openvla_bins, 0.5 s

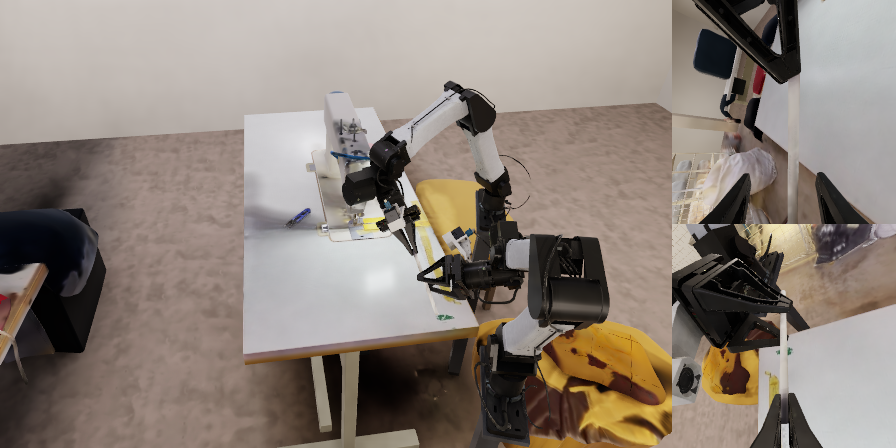R 176 59 1146, 37 90 -21, -88 42 23, 8. L 200 126 1091, -88 17 44, 47 47 75, 53. Camera 885, 0 -79 -61

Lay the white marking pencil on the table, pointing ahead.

127 128 128 128 128 129 0 128 129 129 128 128 127 0
